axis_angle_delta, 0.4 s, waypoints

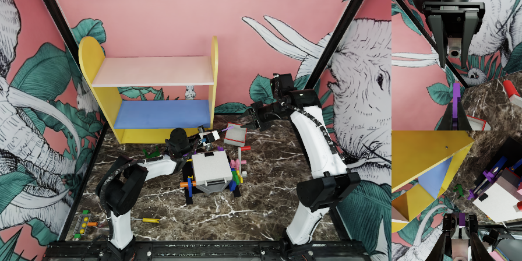R 386 -140 328, 29 65 -71, -71 -35 -61, 29. L 379 -71 286, 33 -92 19, -71 -38 -60, 5. Camera -112 36 878, 64 0 -77, -1 -100 0

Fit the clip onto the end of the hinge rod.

right position: -0.6 0.7 -0.4; rotation: 0.34 0.41 0.85 2.5; gripper: 2.8
left position: -0.1 0.0 0.0; rotation: 0.20 0.87 -0.46 0.6; gripper: 0.0
